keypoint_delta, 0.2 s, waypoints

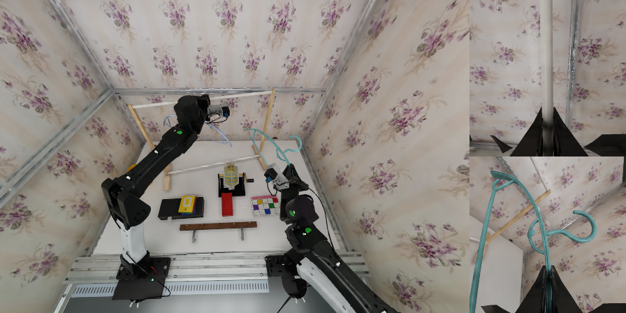R 213 462 336, 21 -15 97, 54 -81 -24, 7. L -119 335 606, 14 -8 99, -3 100 8, 11. Camera 791, 1 77 64, 100 -1 0

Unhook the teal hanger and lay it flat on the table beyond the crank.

R500500500504494498496506502 L497489495499481500498504500
